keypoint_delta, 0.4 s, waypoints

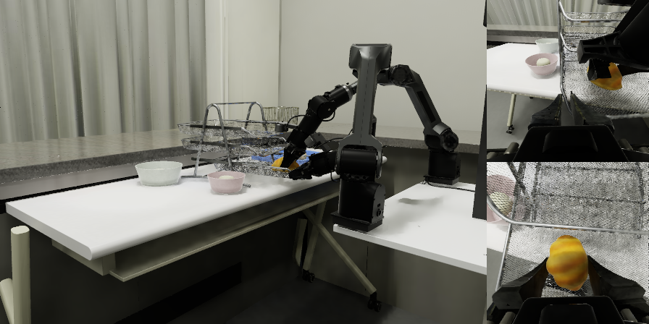R 140 233 1259, -46 86 20, 41 1 91, 59. L 154 241 1149, -79 38 49, 52 -2 85, 16. Camera 301, 0 18 98, 100 0 0

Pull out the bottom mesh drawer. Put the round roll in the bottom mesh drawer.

R501501500490501480509500524 L500500500497500496502500504
